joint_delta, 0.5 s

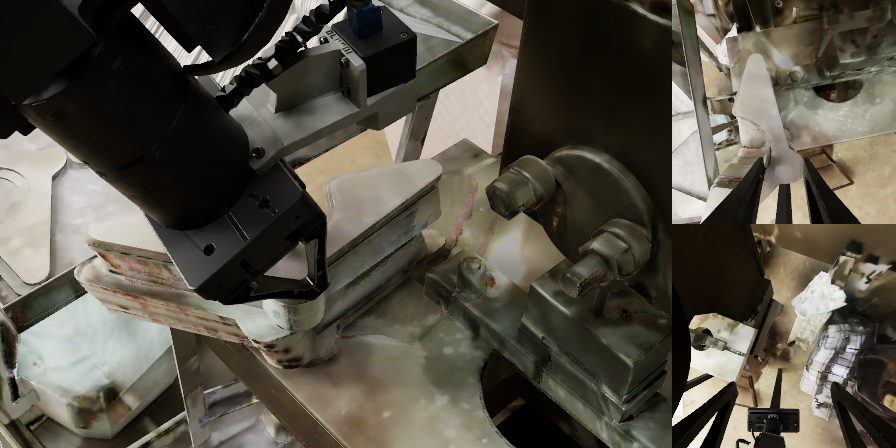R joints -12 78 99 -83 -6 -11, 279 -352 303, 47 1 -88, 1 -100 -1, 93. L joints -32 76 46 -31 -1 -1, 268 144 91, 43 -25 -87, -51 -86 -1, 40. Camera -26 -47 460, 62 34 -70, 49 -87 0

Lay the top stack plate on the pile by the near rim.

L510480548428486458489
